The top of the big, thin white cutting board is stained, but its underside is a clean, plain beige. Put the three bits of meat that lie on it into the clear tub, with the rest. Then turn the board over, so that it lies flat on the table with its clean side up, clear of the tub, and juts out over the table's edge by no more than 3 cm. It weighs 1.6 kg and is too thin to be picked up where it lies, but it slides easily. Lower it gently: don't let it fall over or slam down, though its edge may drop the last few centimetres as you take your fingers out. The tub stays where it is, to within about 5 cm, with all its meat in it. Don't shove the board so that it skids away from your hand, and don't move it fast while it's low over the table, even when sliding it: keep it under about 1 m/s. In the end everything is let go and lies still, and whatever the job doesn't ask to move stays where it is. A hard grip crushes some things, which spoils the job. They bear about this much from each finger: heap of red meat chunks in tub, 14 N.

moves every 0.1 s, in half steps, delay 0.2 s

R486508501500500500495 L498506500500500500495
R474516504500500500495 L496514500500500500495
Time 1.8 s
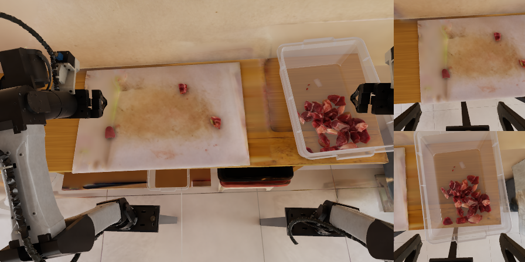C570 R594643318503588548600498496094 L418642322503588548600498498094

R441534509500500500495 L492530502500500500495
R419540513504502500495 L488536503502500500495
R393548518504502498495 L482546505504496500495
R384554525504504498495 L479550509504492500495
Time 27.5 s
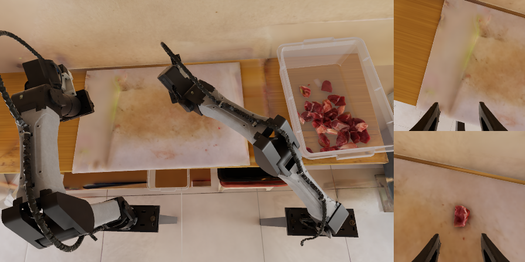C570 R468700364483574565596499527050 L399669332488591539595499532049

R515488513506512500500
R513482513506512500500
R511482513506510500500
R511484513506510500500
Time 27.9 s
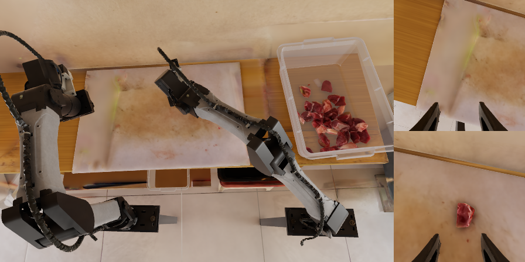C570 R468703364485574565597498526050 L399669332488591539595499532049

R511488511504508500500
R510496507502506500500
R506496504
R502496502
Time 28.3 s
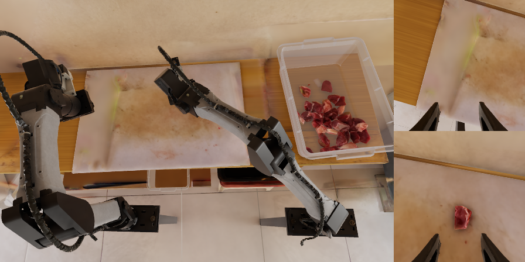C570 R469701365487573567597497522050 L399669332488591539595499532049

hold
hold
hold
hold
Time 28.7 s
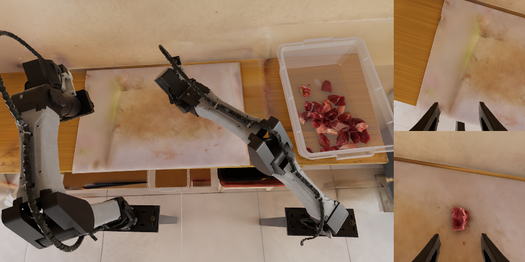C570 R470701365487573568598497521050 L399669332488591539595499532049

R497510510
R495518520
R492540532
R496566534
R499580522496498494500
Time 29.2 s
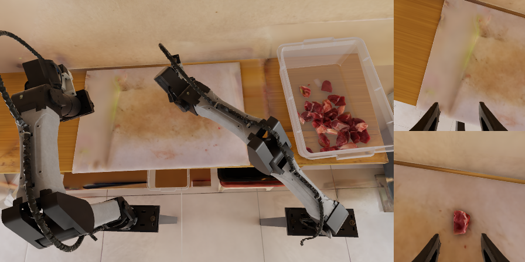C570 R469700368487571569598499520050 L399669332488591539595499532049

R500580508496496494500
R494556502
R488532501502494502500
R488520501502494502500
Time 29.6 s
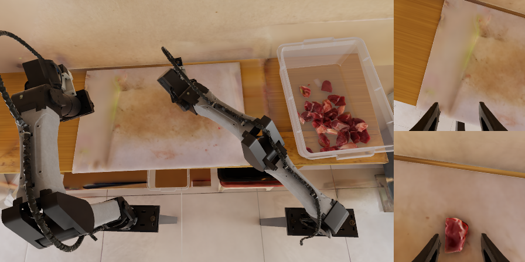C570 R470712371490573567598496518050 L399669332488591539595499532049

R488516499
R492516498
R492516498
R492518496
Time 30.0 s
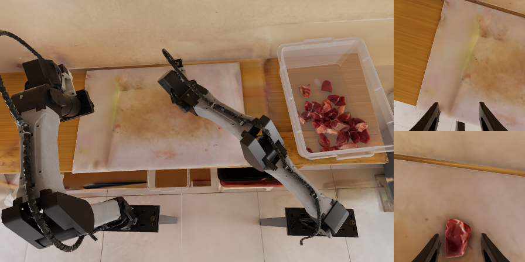C570 R470712372489572568598498518050 L399669332488591539595499532049

R494518496
R494518496
R494514496
R494506498
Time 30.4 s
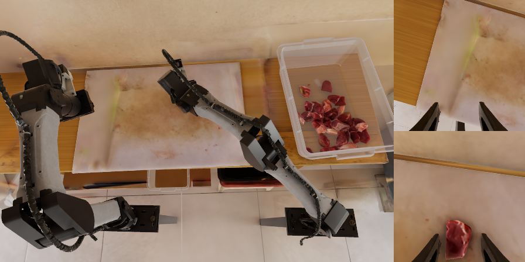C570 R470714372489572568598497519050 L399669332488591539595499532049

R496502498
hold
hold
hold
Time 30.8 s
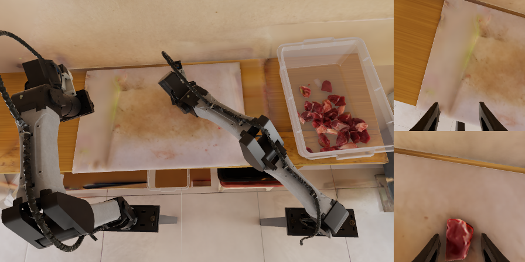C570 R469715371488573568598497521050 L399669332488591539595499532049

hold
R502500500500500500495
R502498500500500500495
R500496500500500500495
R498492502502500502495
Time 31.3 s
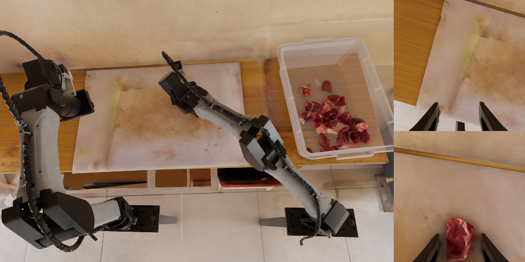C570 R469716371488573567598497521046 L399669332488591539595499532049

R498490502502500502495
R498490502502500502495
R500490502500500500495
R500492500500500500495
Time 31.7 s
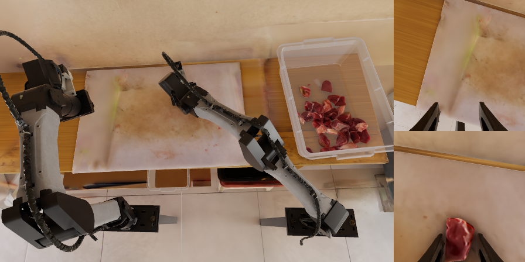C570 R469716371488573567598497521040 L399669332488591539595499532049

R500492500500500500495
R498492500500500500495
R500492500500500500495
R500492500500500500495
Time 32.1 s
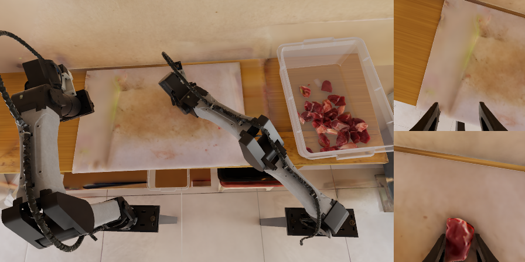C570 R469716371488573567598497521033 L399669332488591539595499532049

R502498500500500500495
R500498500500500500495
R500498500500500500495
R500498500500500500495
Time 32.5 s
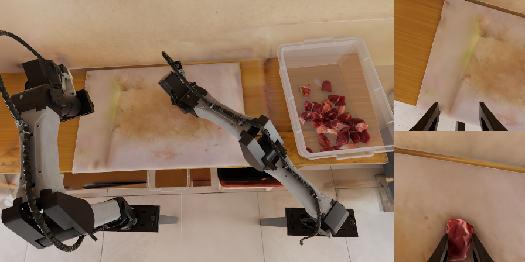C570 R469715371488573567598497521027 L399669332488591539595499532049

R500498500500500500495
R500498500500500500495
R500498500500500500495
R502480500500502500508
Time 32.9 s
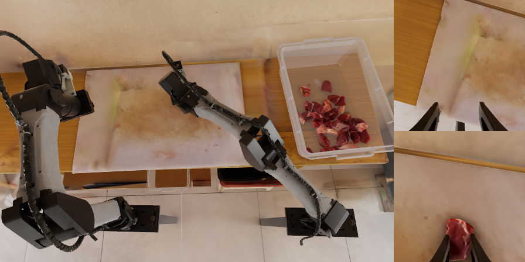C570 R469715371488573567598497521024 L399669332488591539595499532049

R502464500
R528430502
R556410503
R606400502
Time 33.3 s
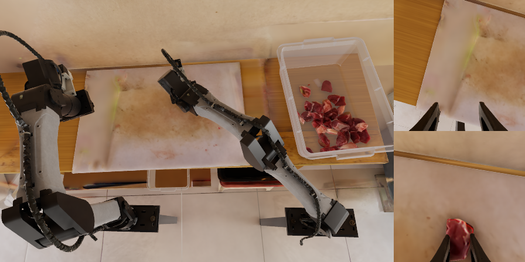C570 R469711371488573567598497521024 L399669332488591539595499532049

R641380514502506504500
R663378524506510508500
R663386528509510511500
R657408521508506508500
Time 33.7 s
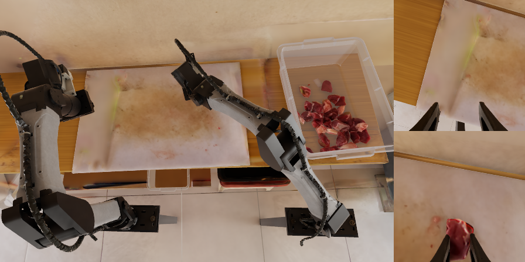C570 R491699371493577564598494518024 L399669332488591539595499532049

R653422513504504506500
R652428511504502506500
R656428509504502506500
R660436507504502504500
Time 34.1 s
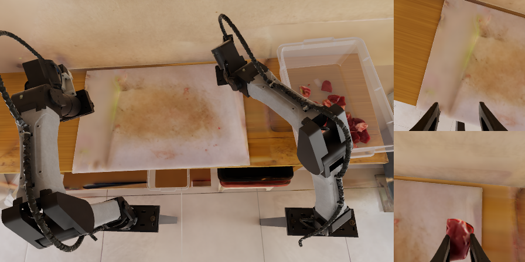C570 R519687374496577564599496510024 L399669332488591539595499532049

R662444506502500504500
R662466502500500502500
R664482498498500502500
R663496496496498500500
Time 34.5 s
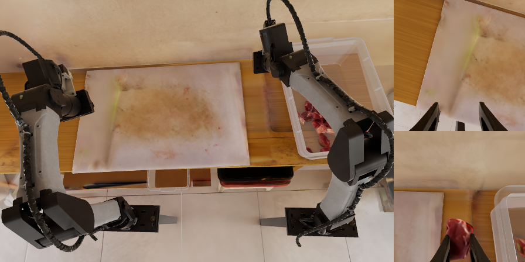C570 R548678377499576565600498504024 L399669332488591539595499532049

R660498497496498502500
R652518497498496502500
R645538495498496502500
R596592496500494502500
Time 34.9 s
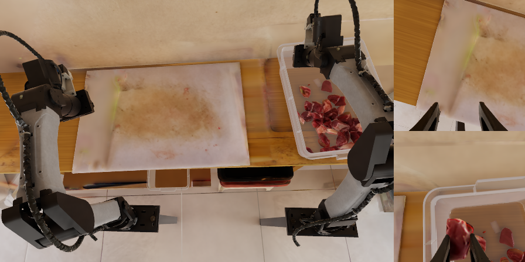C570 R579679378503578562600498497024 L399669332488591539595499532049

R552632503502494502500
R510656509504492502500
R489658515506492502500
R491614521510494501500
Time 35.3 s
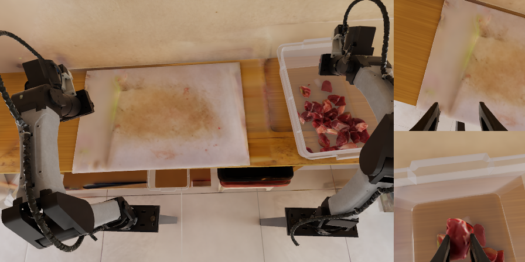C570 R594696375504581558600498496024 L399669332488591539595499532049

R494570526514496501500
R494524528516496501500
R493508522514496501500
R491510512508496502500
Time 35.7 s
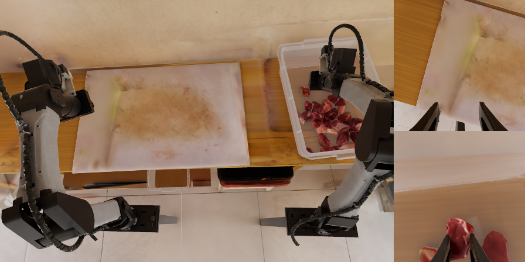C570 R594711376504581559600498497024 L399669332488591539595499532049

R492516504
R490520499
R492520498
R492520496
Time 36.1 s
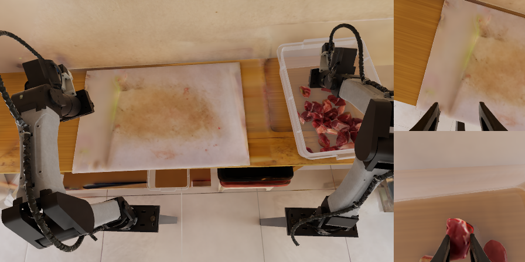C570 R594710377503578562600498497024 L399669332488591539595499532049

R494514496
R496506500
hold
hold
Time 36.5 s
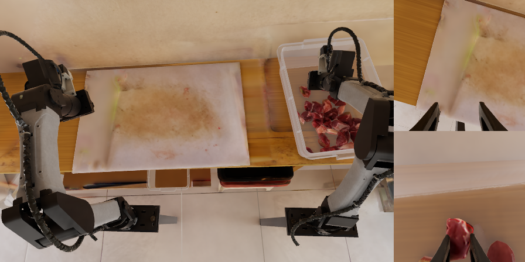C570 R593712377502579561600499498024 L399669332488591539595499532049

hold
hold
hold
R500500500500500500516 L514502503500500500540
R500498500500500500516 L528506504500500500540
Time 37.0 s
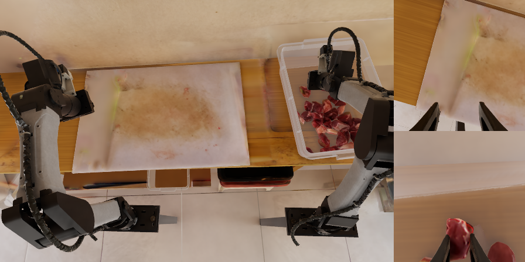C570 R593712377502579562600499498024 L399669332488591539595499532049

R500498500500500500510 L562516508500498500525
R500496500 L586526509500498502505
R500494500 L613532515504500504500
R500494500 L625534521508498506500
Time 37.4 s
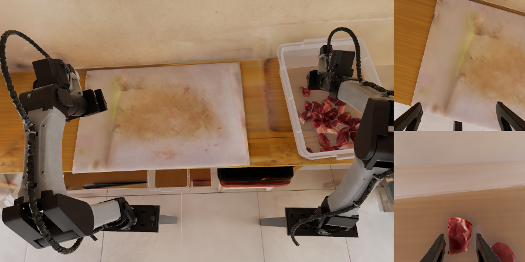C570 R593712377502579562600499498039 L409672333490592538596499529092

R500492500 L635536528514502509500
R500490500 L636536532519506511500
R500488500 L636540536521508511500
R500486500 L636544540521510513500
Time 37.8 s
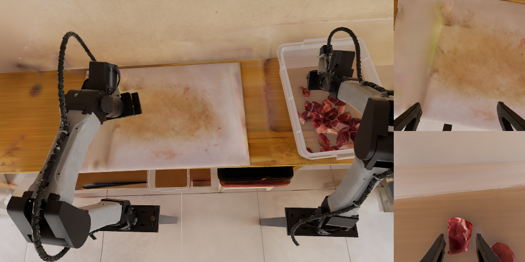C570 R593712377502579562600499498039 L434677334492591541598501518092

R500482500 L638546544521510513500
R500480500 L640546544523510513500
R500476500 L642542544523512513500
R500472500 L645536549527514512500
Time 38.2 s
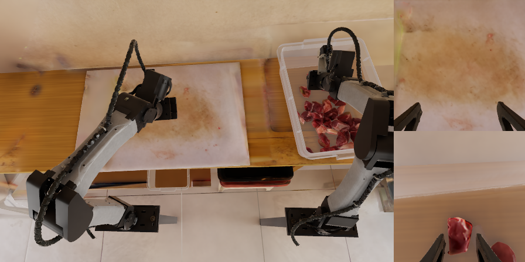C570 R593712377502579562600499498039 L459686337493587548600506505092

R502468502 L651526553529514510500
R502462504 L653524553530516508500
R502458504 L655526551528516508500
R502456504 L655530549527518510500
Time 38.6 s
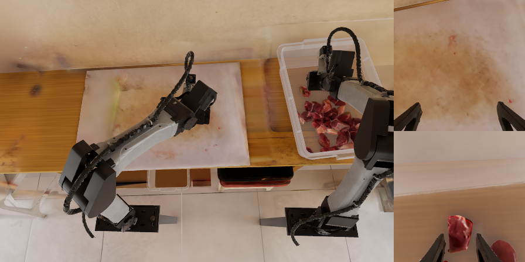C570 R593713376502580560600499498039 L485694341495583555599512492092

R502454502 L652534545525518512500
R502450504 L650538541525520512500
R502444504 L618552535521516511500
R502440504506500498500 L586566529519512511500
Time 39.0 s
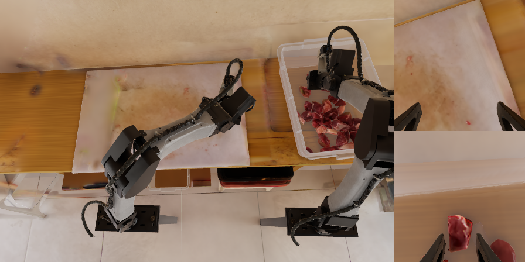C570 R593712376501580559600499498039 L511700345500577563597516481092

R502436504506500498500 L543564523513506511500
R502434504508500498500 L521556519512502509500
R502434504508500498500 L509538521510500505500
R502434502506500498500 L505530518510498503500
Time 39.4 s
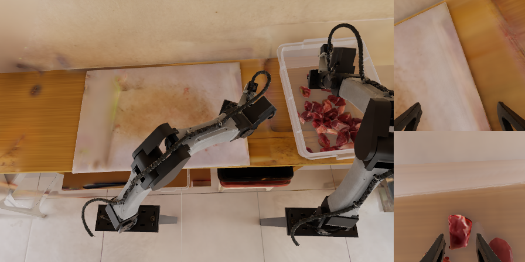C570 R593710376501581559600499499039 L522710346501575566595520475092

R502436502506500498500 L499534516508498504500
R502434502506500498500 L495542510506498506500
R502436500506500498500 L486542507504498508500
R502436500506500498500 L476538505504498508500
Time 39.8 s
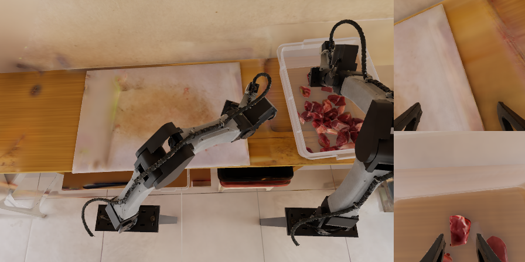C570 R593707376501580559600499499039 L524711348503573568595518475092

R502436500506500498500 L468532506504498508500
R502436498508502498500 L461524508504498508500
R502434498508502498500 L459510514506498506500
R502434498508502498500 L449510509504498508500
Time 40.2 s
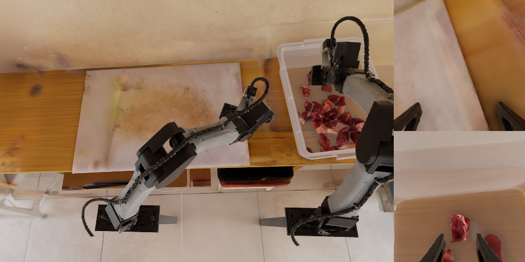C570 R593705376501581559600499499039 L522715347503573568595519475092

R502436498506502498500 L444516507499498512500
R502436498506502498500 L444520505499496516500
R502436498506502498500 L444524503497496518500
R502436496506502498500 L434528500495496520500
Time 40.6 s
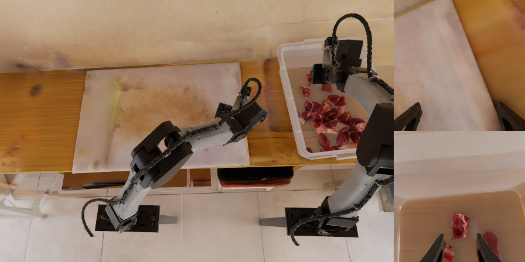C570 R592702376501580560600499499039 L518715348503572570596518477092

R504436496506502498500 L420534501495494524500
R504436496506502498500 L408536501492492528500
R504436496506502498500 L394542500490488533500
R504434494506502498500 L382546499490488537500
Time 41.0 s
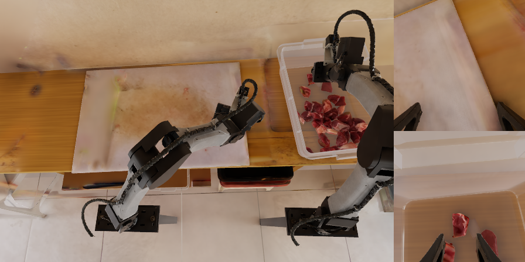C570 R592699376501580559600499499039 L517715348506571570596516476093

R504434494506502498500 L370546496490488537500
R504434494508502498500 L360546494488488537500
R504436494508502498500 L348546491488490537500
R504436492506502498500 L346544489488492535500
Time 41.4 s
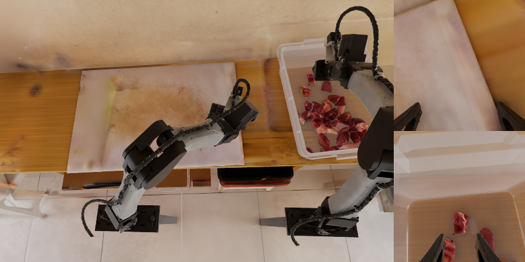C570 R592696376501580559600499499039 L510715349504571570596516479093

R504436492506502498500 L343544485488492535500
R504436492506502498500 L345544485488494533500
R504436492506502498500 L349544483486494531500
R504436492506502498500 L351542481486496531500
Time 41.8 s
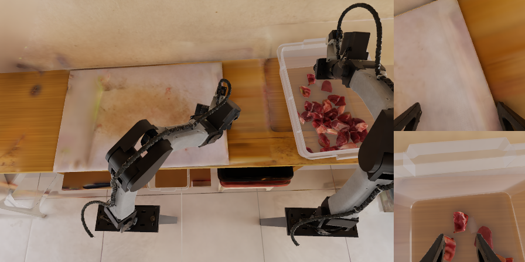C570 R592694375501580559600499499039 L496715349501571570597517481093

R507436490508502498500 L353542479486496529500
R507436490508502498500 L355542477486496529500
R507436488506502498500 L359540478486496527500
R507438488506502498500 L361540478486498527500
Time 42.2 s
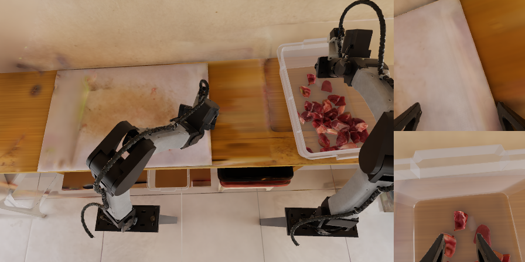C570 R592691375501580560600499499039 L481715349500571571597517482093

R507438488506502498500 L363538476484498527500
R507438488506502498500 L363536476484496525500
R507436488506502498500 L365536476486496525500
R507436490508502498500 L369534476487496523500
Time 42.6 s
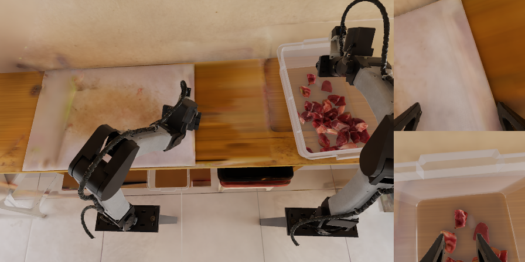C570 R592688374501581559600499499039 L467715349500571570597517483093

R509438488508502498500 L371532476487498521500
R509440488506502498500 L373532476487498521500
R509442488506502498500 L373530474487498521500
R507442490506500498500 L377528477489498519500
